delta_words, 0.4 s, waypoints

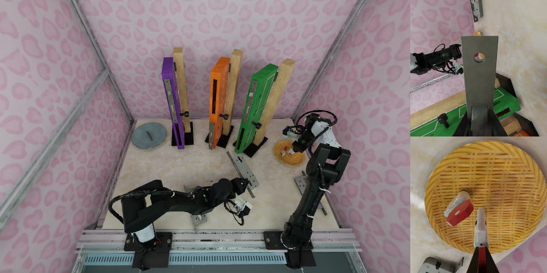R 513 803 545, -1 100 8, 76 -5 65, 6. L 180 735 325, 80 30 52, -41 91 9, 20. Camera 883, 0 78 63, 100 0 0

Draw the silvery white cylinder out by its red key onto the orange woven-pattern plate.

R right 2 down 11 near 14 tipnear 4 tipright 1 close 6 L right 0 tipaway 0 close 20
